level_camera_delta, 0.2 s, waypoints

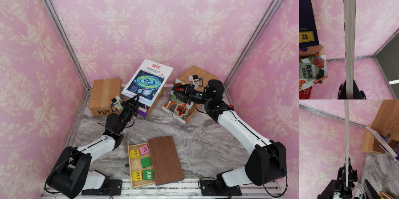R 131 542 501, -90 10 43, 21 95 22, 43. L -62 576 489, 50 -27 82, -18 -96 -20, 8. Camera 885, 0 77 63, 100 0 0

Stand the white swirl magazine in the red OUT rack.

R499502506499501500501 L512511496502505499492
